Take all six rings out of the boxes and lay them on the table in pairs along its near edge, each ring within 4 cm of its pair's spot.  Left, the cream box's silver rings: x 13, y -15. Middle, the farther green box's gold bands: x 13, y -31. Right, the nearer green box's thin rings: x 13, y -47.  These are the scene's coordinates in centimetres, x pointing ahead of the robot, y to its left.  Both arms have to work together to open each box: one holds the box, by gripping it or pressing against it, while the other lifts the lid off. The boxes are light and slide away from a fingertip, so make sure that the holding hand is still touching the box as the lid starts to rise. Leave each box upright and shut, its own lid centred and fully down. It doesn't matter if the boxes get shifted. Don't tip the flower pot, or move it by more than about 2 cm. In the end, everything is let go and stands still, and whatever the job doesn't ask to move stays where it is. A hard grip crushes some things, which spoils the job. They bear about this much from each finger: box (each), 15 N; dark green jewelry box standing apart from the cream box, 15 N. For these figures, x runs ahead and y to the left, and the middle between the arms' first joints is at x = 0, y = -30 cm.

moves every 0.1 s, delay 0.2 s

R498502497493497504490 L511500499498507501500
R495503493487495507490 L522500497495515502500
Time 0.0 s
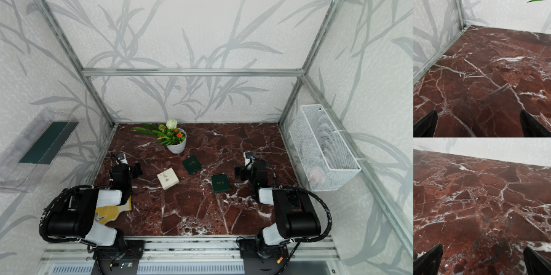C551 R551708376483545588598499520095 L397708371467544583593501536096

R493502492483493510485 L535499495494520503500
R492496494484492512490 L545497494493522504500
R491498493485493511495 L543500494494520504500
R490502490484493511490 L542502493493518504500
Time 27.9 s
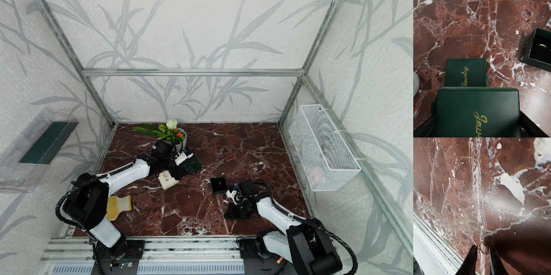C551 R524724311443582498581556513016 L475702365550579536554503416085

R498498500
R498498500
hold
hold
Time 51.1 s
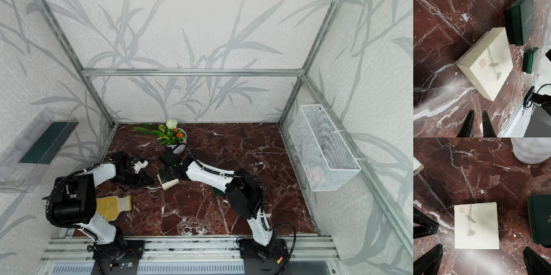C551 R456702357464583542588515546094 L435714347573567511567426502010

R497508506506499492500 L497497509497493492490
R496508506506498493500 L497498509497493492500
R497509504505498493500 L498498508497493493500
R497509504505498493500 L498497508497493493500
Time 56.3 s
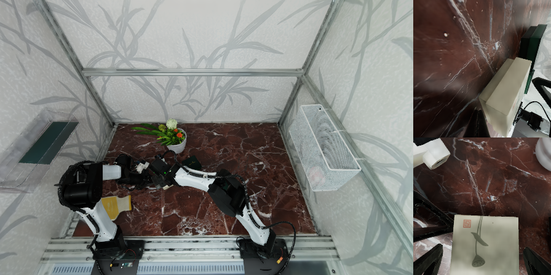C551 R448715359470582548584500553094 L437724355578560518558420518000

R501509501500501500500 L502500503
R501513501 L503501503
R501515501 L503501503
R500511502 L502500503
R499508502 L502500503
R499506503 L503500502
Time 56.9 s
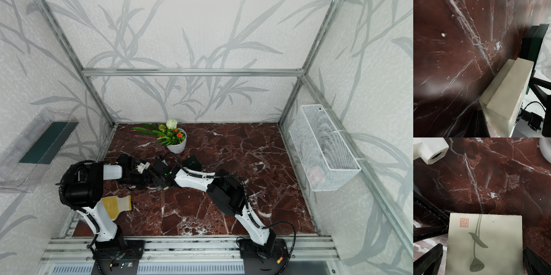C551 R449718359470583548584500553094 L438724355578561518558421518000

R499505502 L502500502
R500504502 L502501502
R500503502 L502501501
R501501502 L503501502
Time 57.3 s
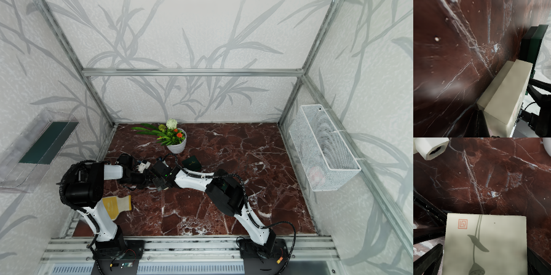C551 R449720359470582548585500553094 L439724356578560518558420518000

L503501502
R501501501500501500495 L503501501
R501501501500501500495 L502501501
R500501500500501500495 L503501501
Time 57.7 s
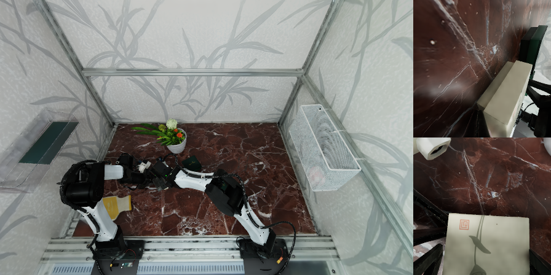C551 R449720359470582548585500553094 L439724357578560518558420518000

R499501499500501500495 L503501502
R499501499500500500495 L504501502
R499500499499500500495 L504501502
R499500499499500500495 L504501502
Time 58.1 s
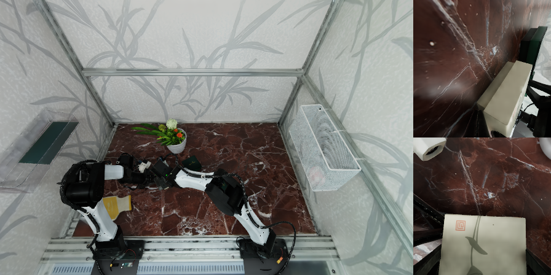C551 R449721360471582549585499552087 L439724357578560519558420518000

L503501501
R499500499499500500508 L503501501
L503501501
L503501501
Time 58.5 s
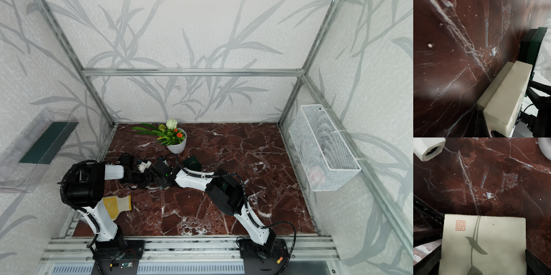C551 R450721360471582549585499552087 L440724357577560519558420519000

L503501501
L502501500
R498500499
R498500498
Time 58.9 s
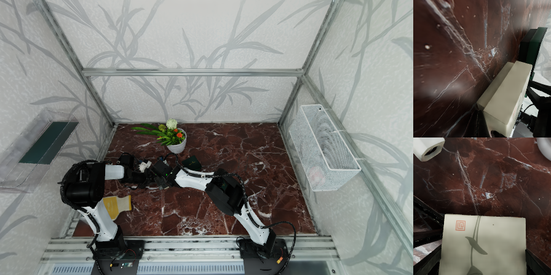C551 R450721360472582549586499552087 L440724357577560519558420518000

R498500498
R498500498
R498500498
R498500498
R498498499 L501501500
R498495499501499502500 L502501500
R497493499 L502501500
R497492499 L502501500
R497492499
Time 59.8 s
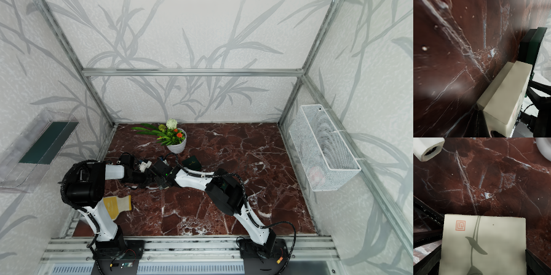C551 R450720361472582549586498551087 L440724357578560519558420518000

R497492499
R497492499
R497492499
R497492499
R497492499
R497492499
R497492499
R497493499
R497493499
R497493499
R498493499
R497494499
R497496499
R497499500
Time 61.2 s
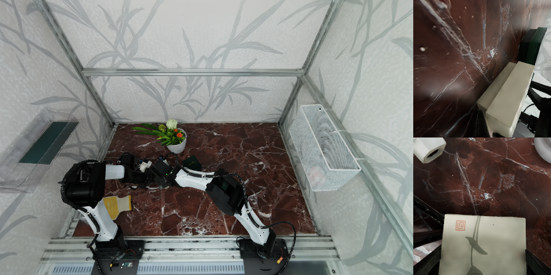C551 R450719361472582550586499551087 L440724358578560519558420518000

R498501500
R498501500
R498501500
R498501500
R498501500
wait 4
R499501500 L495501497
R500501501 L489501494
L489501494
L490501494
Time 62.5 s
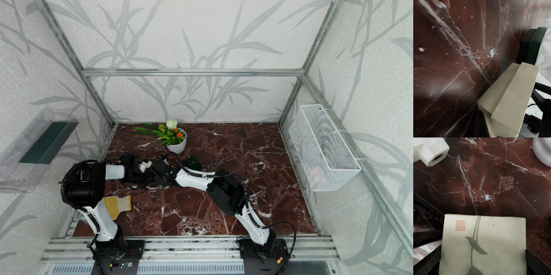C551 R450718361471582550586499552087 L440724358578560519558420518000

R502501501 L493501495
R504501502 L494501496
R504501502 L494501496
R504502502 L494501496
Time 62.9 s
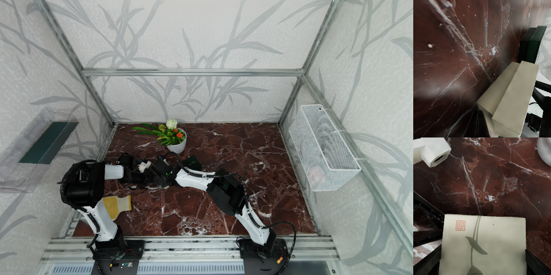C551 R449718360469582549585501553087 L439724357578560518557420517000

R504502502 L499501497
R505502502 L504501500
R506501503 L507501502
R505501502 L508501504
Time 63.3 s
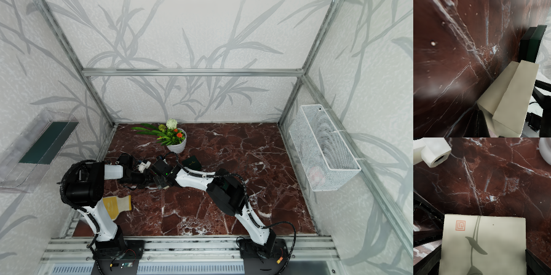C551 R448718360468582548585501553087 L439724357578560518557420517000

R505499502 L508501504
R504497502501502499500 L507501504
R503492502501501501500 L506501503
R502487502 L506501503
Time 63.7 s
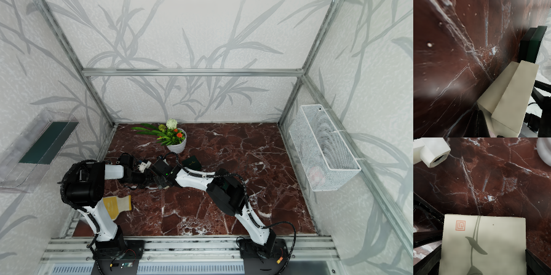C551 R449719360469581549585500553087 L440724357578560518557420518000

R501480503502501503500 L505501503
R500475503503501504500 L505501503
R500473503503501505500 L505501503
R500473503503501505500 L504501503
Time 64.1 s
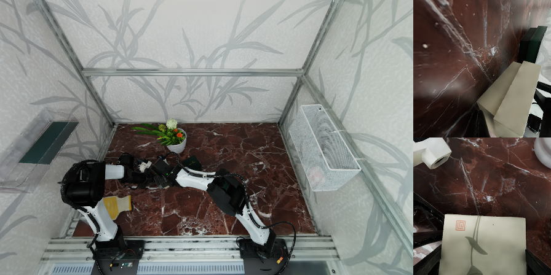C551 R449717360469581550585500552087 L440724357578560518557420518000

R500475504503501504500 L502501503
R502480504502501502500 L499501502
R504485504502502501500 L498501502
R506485505502502500500 L498501501
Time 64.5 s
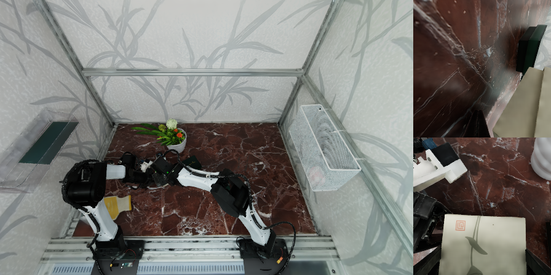C551 R448711360464578550584505553087 L442724357578560518557420517000

R506482505503502501500 L498501501
R506483505503502501500 L498500501
R507486505503503500500
R508491505502503499500
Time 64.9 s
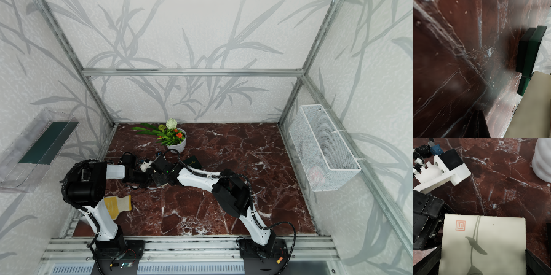C551 R447709360462578550584506554087 L442724358578560518557420518000

R508495505502503498500
R509496505502503498500
R509495505502503498500
R508495505502503498500
R507495505502503498500
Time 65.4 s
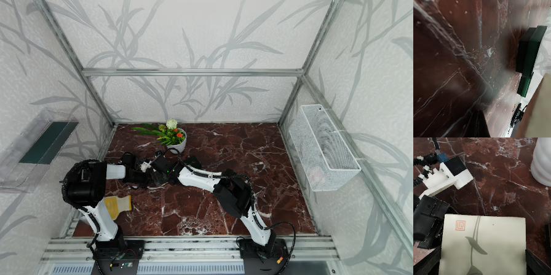C551 R447707360461577551584507554087 L442724358578560518557420518000

R506498504501502498500
R505500503
R503500502
hold
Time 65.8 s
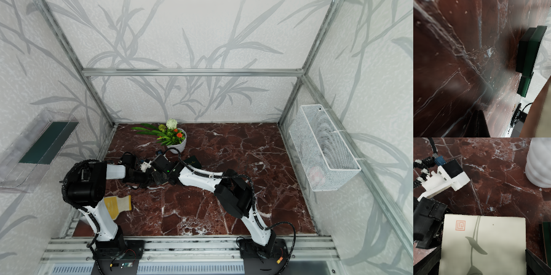C551 R448706361462576553585505553087 L442724358578560518557420518000

hold
R499499501
R499498501
R498498501
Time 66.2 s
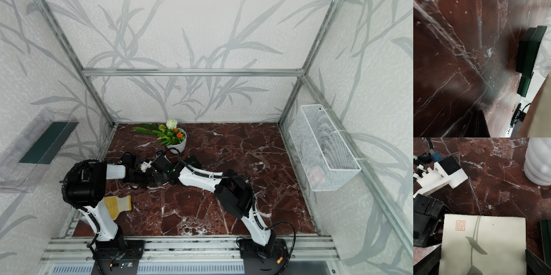C551 R449707360464577552585504553087 L442724358578560518557420518000

R498498501
R498498501
R498498501
R499499501
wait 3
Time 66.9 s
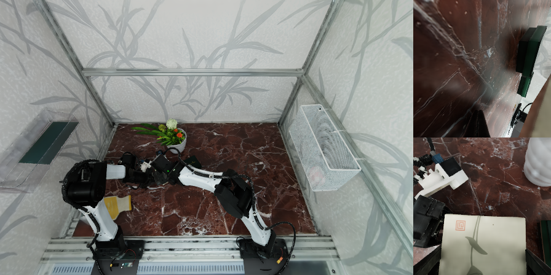C551 R448706361463577553585504553087 L442724358578560518557420518000

L493500497
L486500493
R500508499499500498500 L484500492
R500516498497500496500 L483500491
R500523497496499494500 L490500492
R500532496495499492500 L495500493
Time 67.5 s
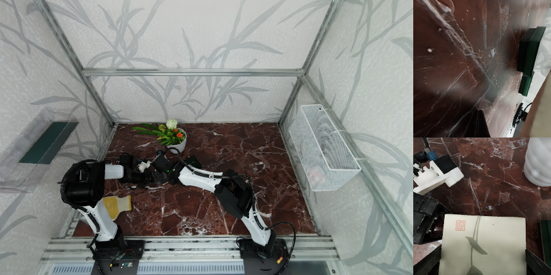C551 R448706361463577553585505553087 L439724357578560519558420516000

R502543494493499490500 L497500493
R505549492492498488500 L498500494
R506546492493498490500 L498500494
R504539492495498492500 L498500495
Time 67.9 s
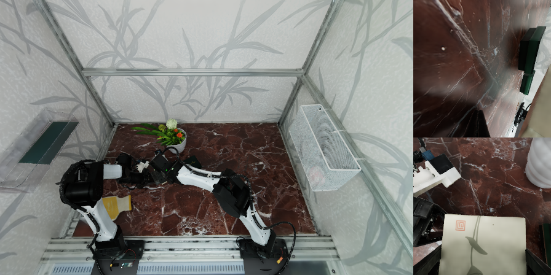C551 R447708361465578552585503553087 L437724357578560519558420515000

R503534494496499495500 L499500495
R503535494497499495500 L500500496
R503534494497499495500 L501500497
R503533494497499495500 L502500498
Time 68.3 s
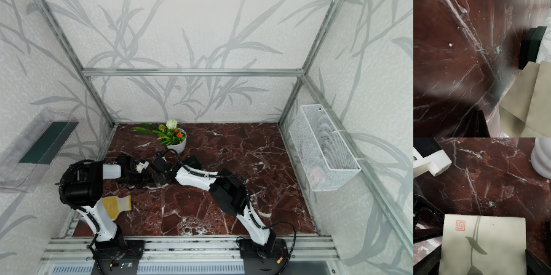C551 R448713361467580550585502553087 L436724356578560519558420517000

R504532493497499495500 L505500499
R505530493497499495500 L508500499
R505530493496499495500 L508500500
R505530493496499494500 L509500501
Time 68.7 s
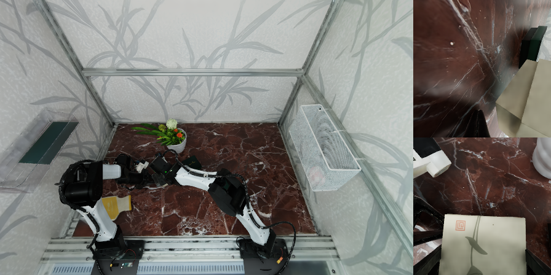C551 R447714361467580550585502553087 L436724356578560519558420517000

R505526494497499495500 L512500502
R504518495498499496500 L514500504
R503507497 L514500505
R501502498 L511500505
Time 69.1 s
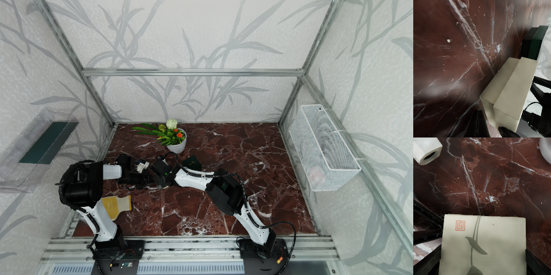C551 R449720360470582548585500553087 L437724356577561518558421518000

R501502499 L508500504
R501502499 L506500504
R500502499 L506500504
R500502499 L507500504
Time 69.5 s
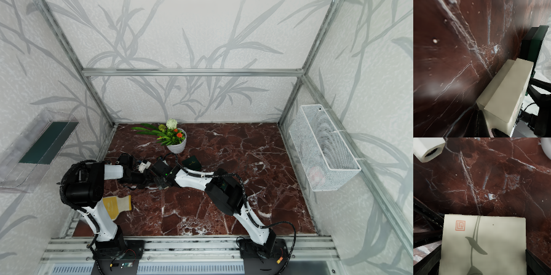C551 R449721360470582548585499553087 L439724356577561518558421519000

R500502498 L507500504
R500502498 L506500503
R500502498 L504501502
R500502498 L503501502
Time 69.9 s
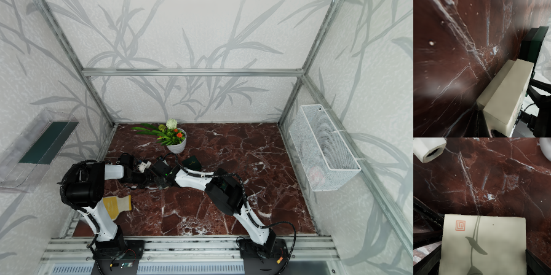C551 R449720361471582549585499553087 L440724357577561518558421519000

R500502498 L503501501
R499502497 L502501501
R499502497 L502501501
R499502497 L502501501
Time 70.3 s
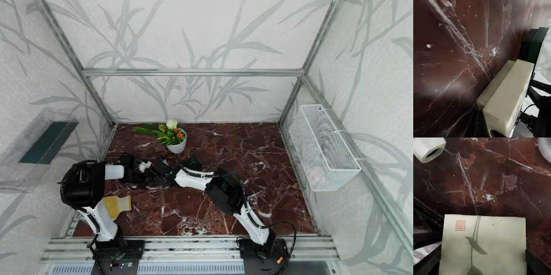C551 R449720361471582549585498552087 L440724357577561519558421519000

R499502497 L502501501
R499502497 L502501501
R499502497 L502501500
R499501497 L502501500
R499501498 L502501501
R499501498
R499499498 L502501501
R499497498499499501500 L502501501
R499495498 L503501501
R499494499 L503501501
R499494498 L503501501
R498494498 L503501501
R499494499 L503501501
R499494499 L503501501
R499494498 L503501501
R498494498 L503501501
R498494498 L502501501
R498494498 L502501501
R498495499 L502501501
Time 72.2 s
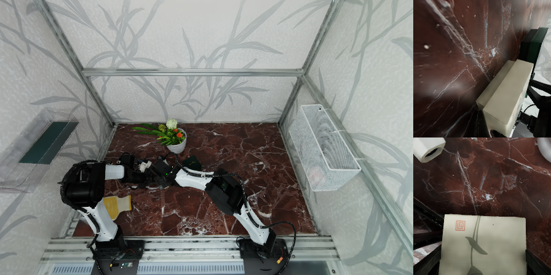C551 R450721361471583549585498552087 L440724357577561519558421519000

R497495499 L502501501
R497495499
R497495499
R497495499
R497495499
R497495499
R497495499
R497494500501500502500
R497493500 L502501501
R497493500 L502501501
R497493500
R496493500501500503500
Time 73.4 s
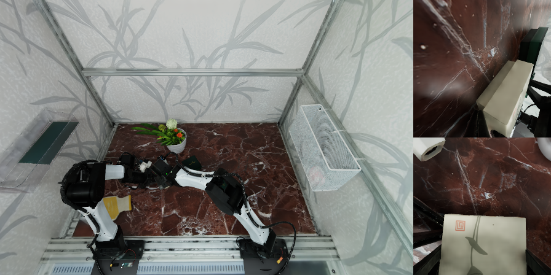C551 R450721361472583548585498553087 L440724357577561519558421519000

R496494501502500503500
R496494501502500503500
R496494501502500503500
R496494501502500503500
R496494501502500503500
R496496502
